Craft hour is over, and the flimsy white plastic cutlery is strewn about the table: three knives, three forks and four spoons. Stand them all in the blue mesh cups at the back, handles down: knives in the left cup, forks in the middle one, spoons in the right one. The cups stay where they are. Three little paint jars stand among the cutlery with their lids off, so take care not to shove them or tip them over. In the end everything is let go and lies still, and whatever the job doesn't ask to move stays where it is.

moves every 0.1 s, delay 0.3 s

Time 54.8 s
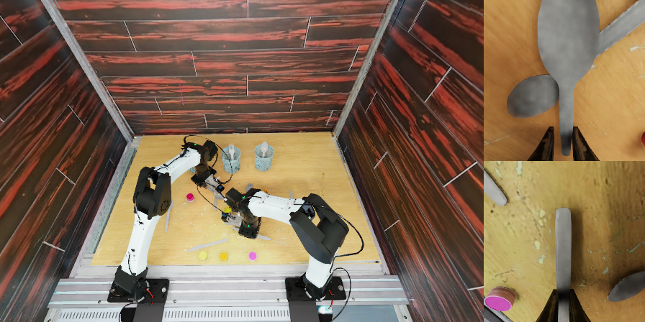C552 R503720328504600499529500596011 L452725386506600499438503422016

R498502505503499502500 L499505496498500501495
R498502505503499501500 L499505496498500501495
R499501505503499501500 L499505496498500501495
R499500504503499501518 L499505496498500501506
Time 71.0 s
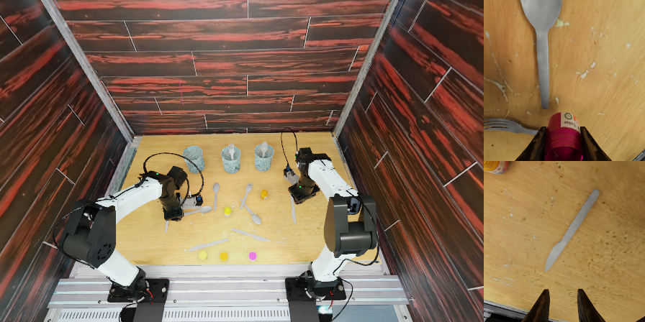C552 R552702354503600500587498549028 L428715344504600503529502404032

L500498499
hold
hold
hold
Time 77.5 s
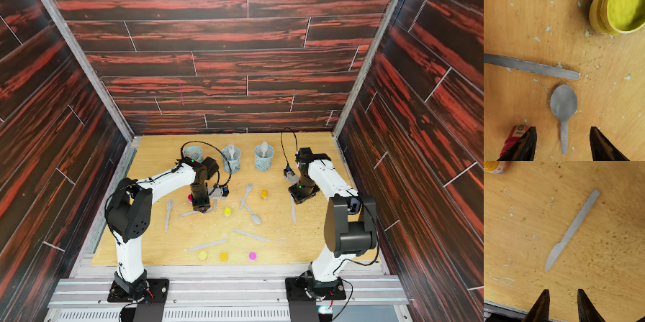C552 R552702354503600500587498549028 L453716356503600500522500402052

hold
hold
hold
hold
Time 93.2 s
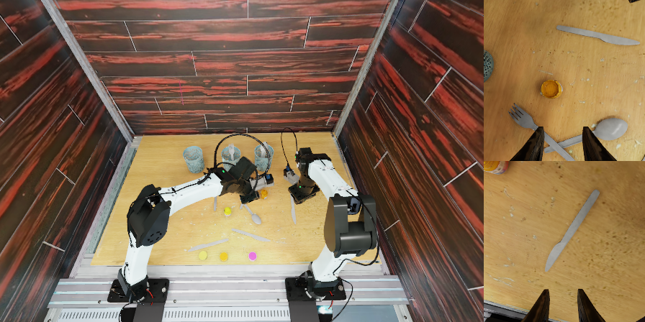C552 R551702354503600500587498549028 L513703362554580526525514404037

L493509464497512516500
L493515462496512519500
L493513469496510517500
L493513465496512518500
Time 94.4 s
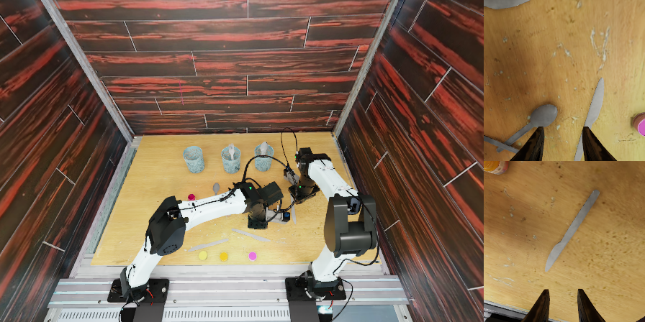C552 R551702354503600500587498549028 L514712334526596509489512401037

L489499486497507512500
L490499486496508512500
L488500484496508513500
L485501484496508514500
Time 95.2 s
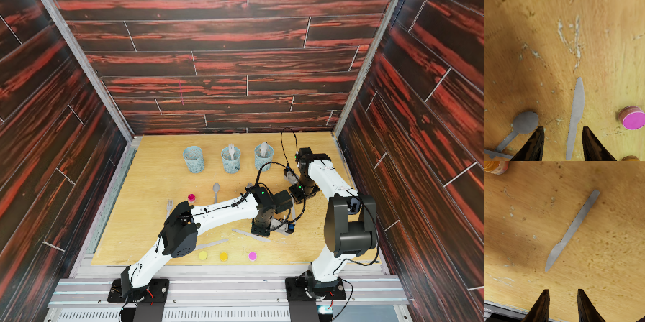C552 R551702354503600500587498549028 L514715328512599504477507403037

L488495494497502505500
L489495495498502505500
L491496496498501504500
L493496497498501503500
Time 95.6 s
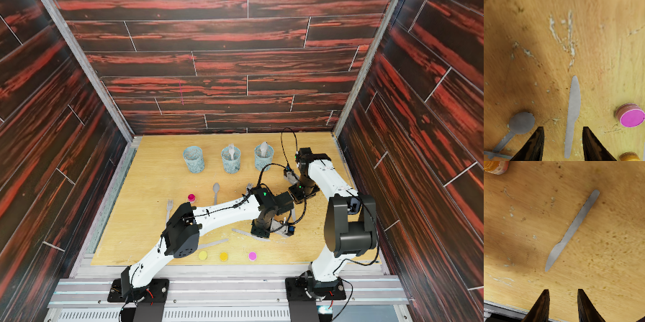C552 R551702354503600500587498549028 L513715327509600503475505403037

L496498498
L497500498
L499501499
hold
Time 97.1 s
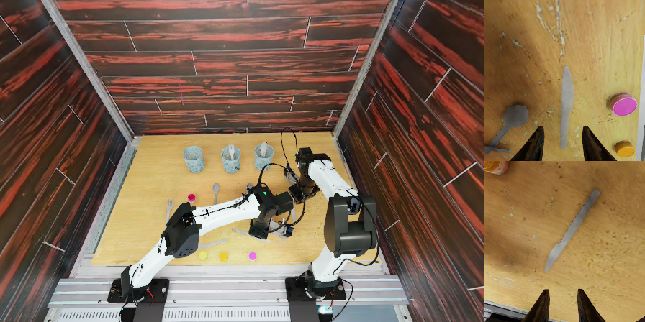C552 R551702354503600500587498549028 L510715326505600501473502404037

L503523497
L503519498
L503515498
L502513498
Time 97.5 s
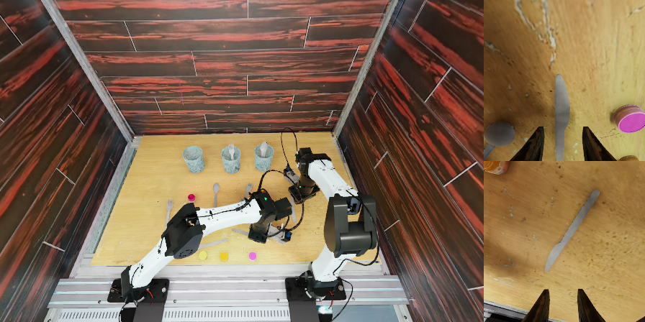C552 R551702354503600500587498549028 L509721324503600500471501404037

L501510498
L499508497
L498506496500501501495
L497505496500501501495
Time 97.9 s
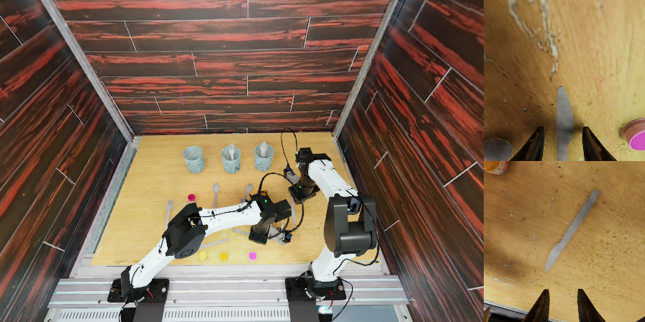C552 R551702354503600500587498549028 L510725325505600501471502404037

L497505496500501501492
L496505496499501501492
L496505495499501502492
L496505495499501502492
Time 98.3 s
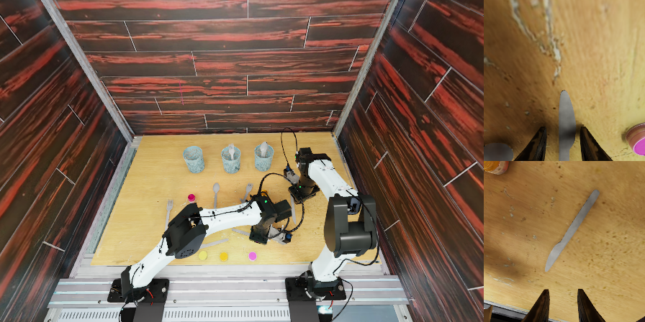C552 R551702354503600500587498549028 L511725325506600501471503404032

L496505496499500502492
L496505496499500502492
L496505496499500502492
L496505496499500502493
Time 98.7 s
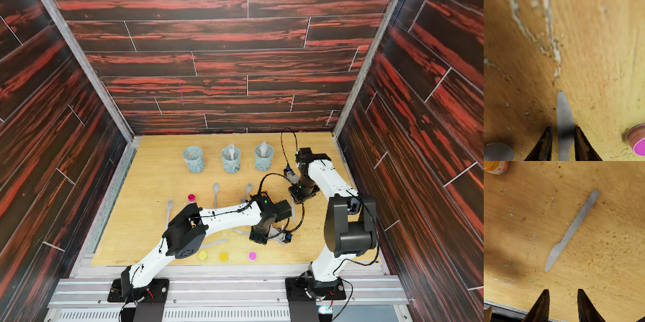C552 R551702354503600500587498549028 L511725325506600501470503405020

L496505496499500502494
L496505496499500502495
L496505496499500502495
L497494497499500502506
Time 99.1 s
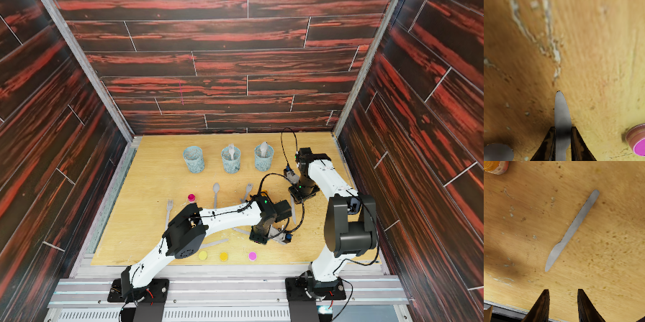C552 R551702354503600500587498549028 L511725325506600501470503405015

L498483497
L499465497
L501448499
L501456499
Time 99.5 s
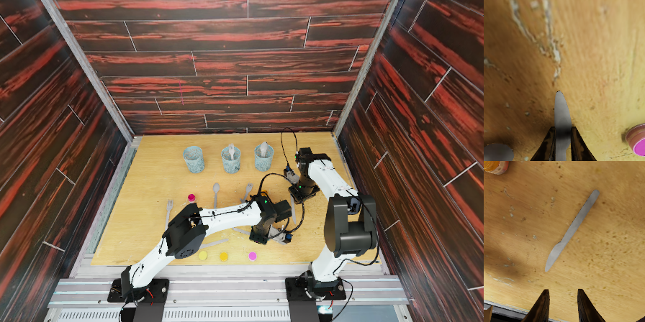C552 R551702354503600500587498549028 L511725325506600501470503405015

L497473498
L492491496
L494494497
L498494499
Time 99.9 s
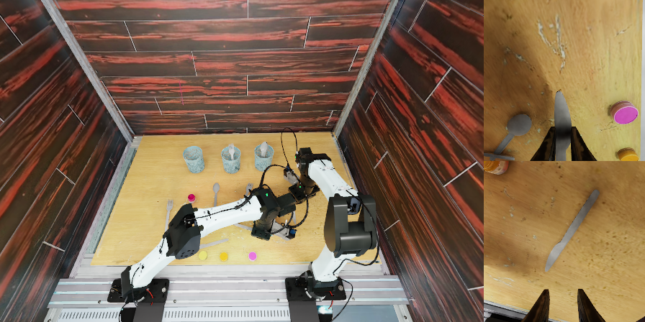C552 R551702354503600500587498549028 L513714325507600502470504405015

L500494500
L501494500
L502494501
L503495501
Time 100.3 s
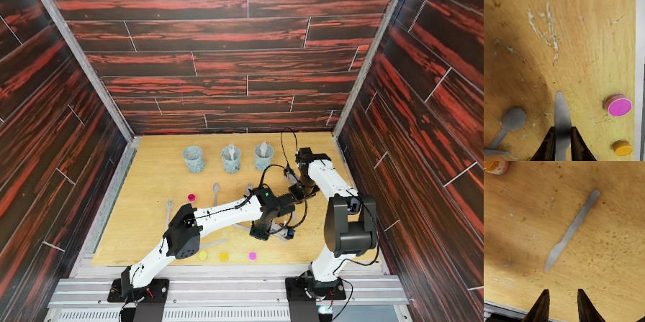C552 R551702354503600500587498549028 L511714324504600500470501405015

L502496501
L501497500
hold
hold
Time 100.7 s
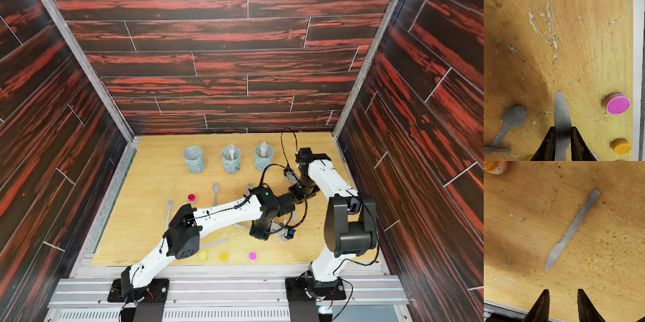C552 R551702354503600500587498549028 L511713324504600500470501405015

hold
L496491506
L492483512
L484469524501496493500
L477458533502492488500
L470450542502489483500
L473442547504487479500
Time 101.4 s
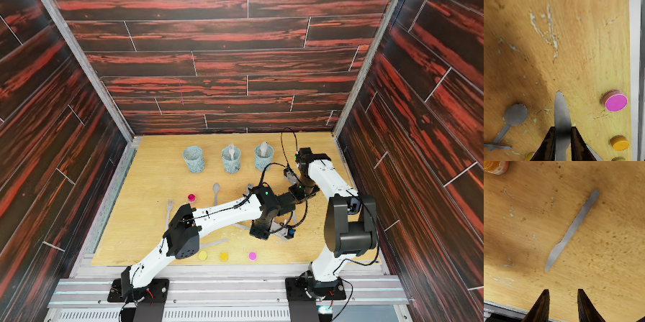C552 R551702354503600500587498549028 L510711325504600500470501405015

L479446544504488477500
L481453540503489478500
L481460538503490479500
L480461539503489479500
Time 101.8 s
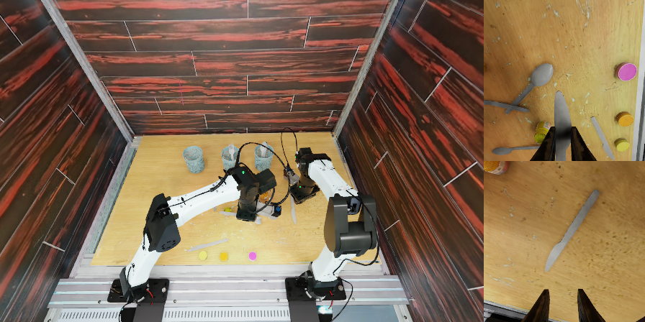C552 R551702354503600500587498549028 L501697337517599503484505401015

L479459540503489479500
L480456540504489478500
L480455541504489477500
L479456540504489477500
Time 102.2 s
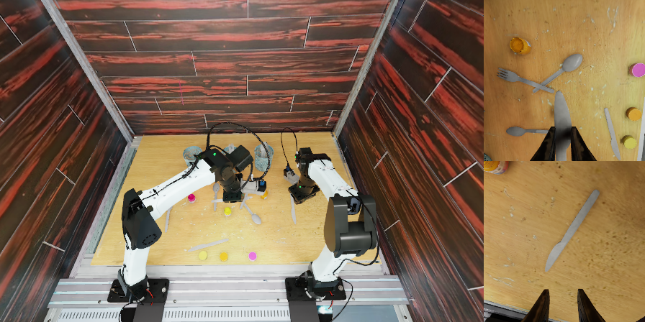C552 R551702354503600500587498549028 L493685350534594508500508400015

L479456541504489477500
L479456541505489477500
L481455542505489477500
L483451544507488476500
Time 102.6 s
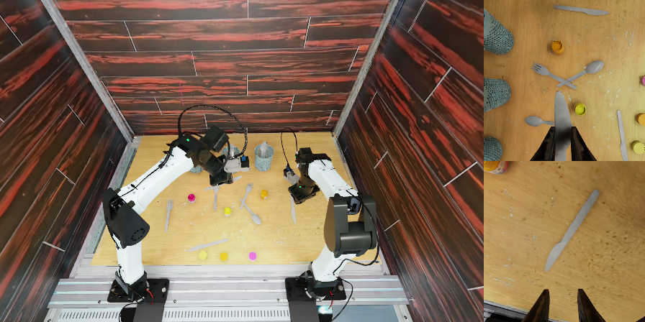C552 R551702354503600500587498549028 L485674363549586515516508402015

L487450544508489476500
L490454543507489477500
L494461535507492481500
L494466536506492483500
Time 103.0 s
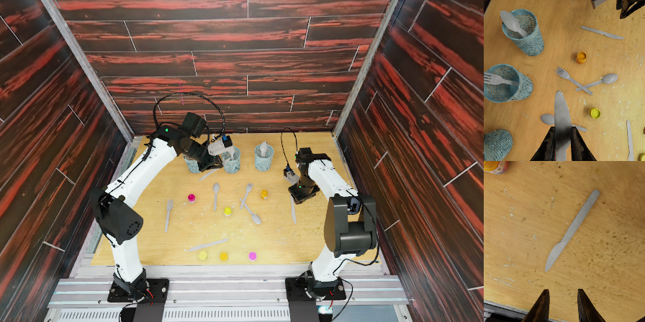C552 R551702354503600500587498549028 L477666377561576523532504405015

L492472540505492483500
L491476540504492484500
L487479543504491485500
L486479544504491485500
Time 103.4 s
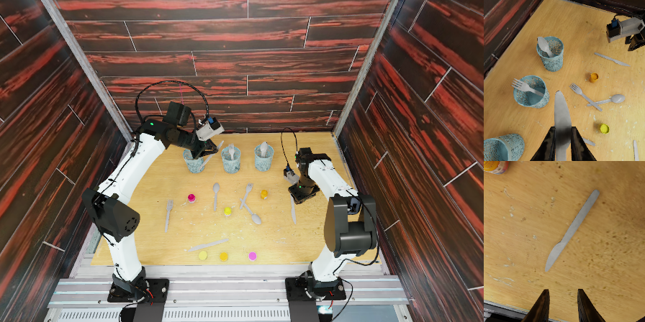C552 R551702354503600500587498549028 L474655387570564533542501409015

L486478544505492485500
L482479545505491484500
L479481546505491484500
L477482547505491484500
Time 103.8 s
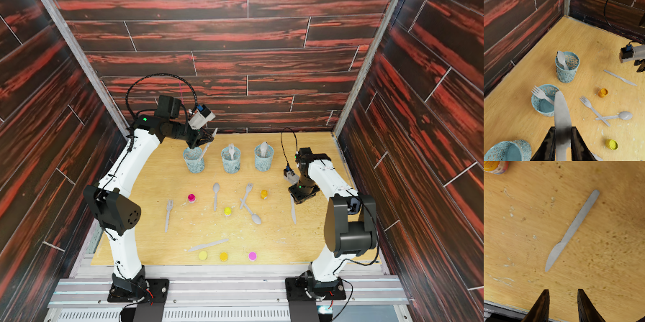C552 R551702354503600500587498549028 L470650398573555541551496414015

L475485548506492485500
L474489546506492485500
L473491545506492486500
L480491536506494489500
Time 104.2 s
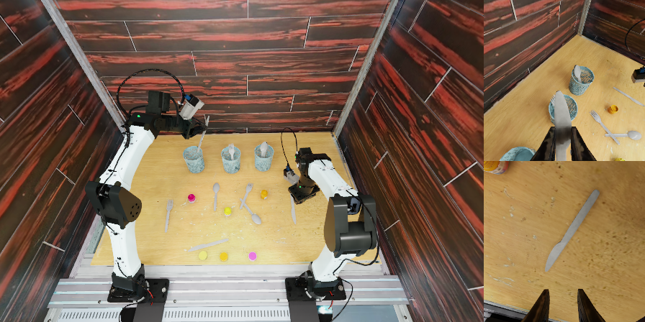C552 R551702354503600500587498549028 L463646410575545549559488420015

L480501532507495490500
L478508530507496491500
L478512528507496492500
L478519523507497494500
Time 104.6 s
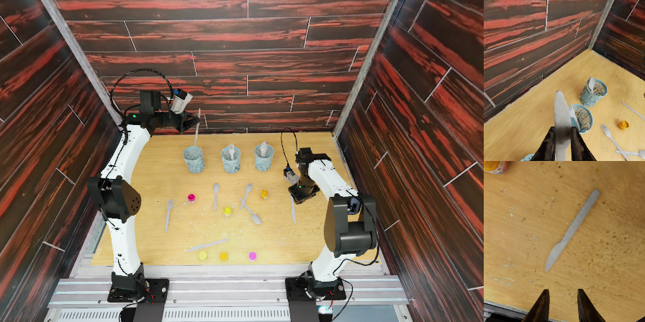C552 R551702354503600500587498549028 L455646422575537556565481426015

L482528518507499496500
L488525512506500498500
L491522510507500498500
L492520511509500499500
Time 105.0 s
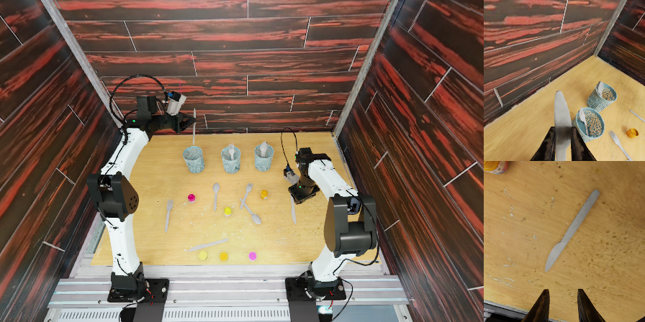C552 R551702354503600500587498549028 L449653427574532559566477429015

L491528507509500499500
L490530503508500499500
L490531499509500499500
L491524497510500499500
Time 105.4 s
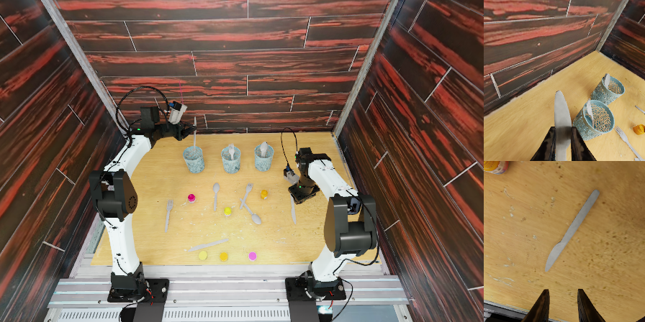C552 R551702354503600500587498549028 L448665428575532558566475429015

L493508499511500500500
L493499500512500500500
L493494501513500500500
L493499498512500500500
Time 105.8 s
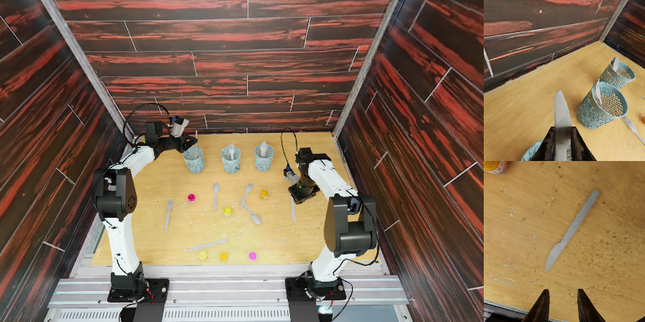C552 R551702354503600500587498549028 L446682425575534557566472430015

L493494499511500500500
L493489501511500500500
L493486502512500500500
L493489501511500500500
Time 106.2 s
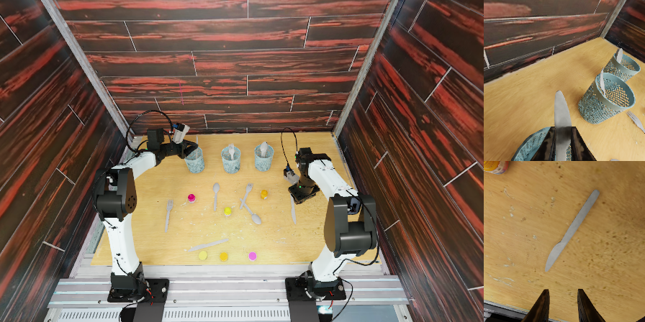C552 R551702354503600500587498549028 L446688423575533557566473430015

L493492500510500500500
L493488501510500500500
L494488502510500500500
L493490502509500500500
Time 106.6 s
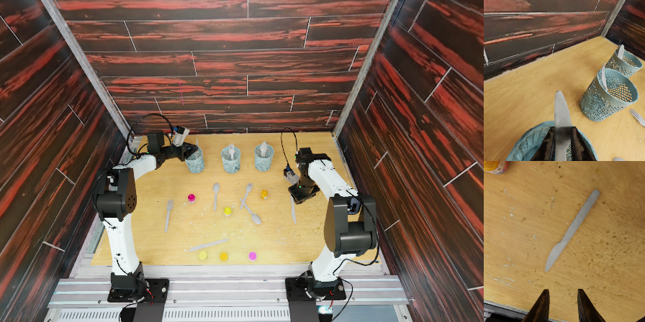C552 R551702354503600500587498549028 L446690423575532558566474429015

L494491501509500500500
L494490501508500500514
L494490502507500500512
L493491502506499501508
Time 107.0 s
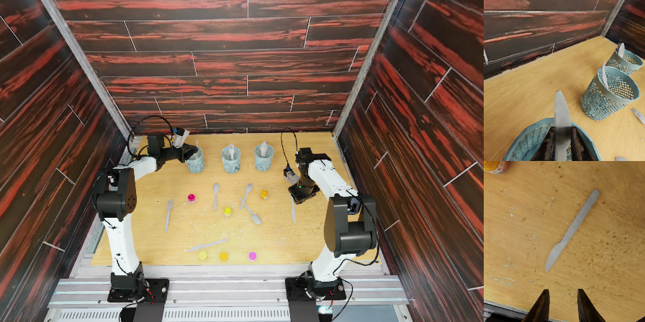C552 R551702354503600500587498549028 L446691422575531558566475429015

L493492501506499501500
L493492501506499501500
L493492501506499501500
L494492501505499501500
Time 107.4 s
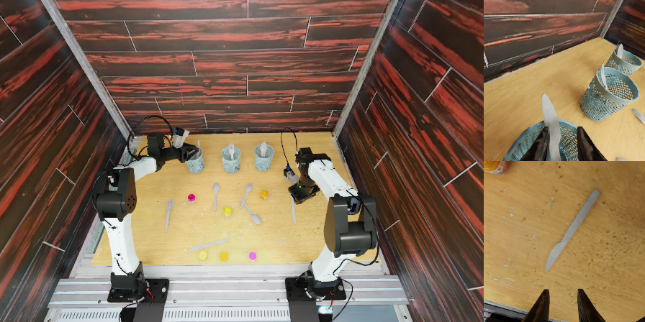C552 R551702354503600500587498549028 L446691422576529558565476428027

L496492501504499501500
L498492502503500500500
L500493502
L500494502
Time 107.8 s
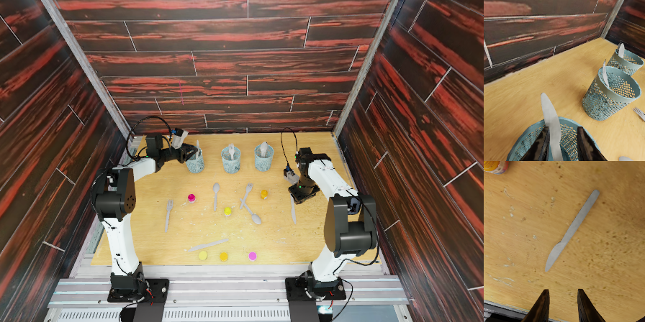C552 R551702354503600500587498549028 L444691422575529560566478428027

L500495501
L501496501
L501497501
L500498501
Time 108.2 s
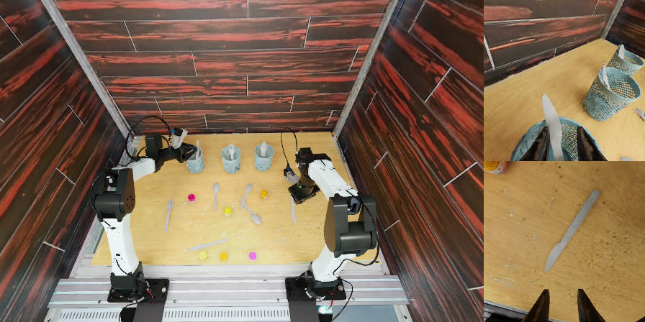C552 R551702354503600500587498549028 L444690423575528560566479428027

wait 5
L497491498499499501500
L494485496498498501500
L487478487493494505500
L481473480489489508500
